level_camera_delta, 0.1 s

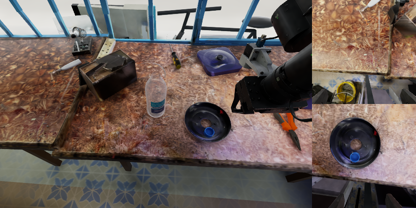R 210 301 205, -5 97 24, 100 4 6, 53. L -432 180 216, -1 88 48, 100 1 -1, 95. Camera 486, 0 81 58, 100 0 0

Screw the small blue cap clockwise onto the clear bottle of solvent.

R471563505493504496499
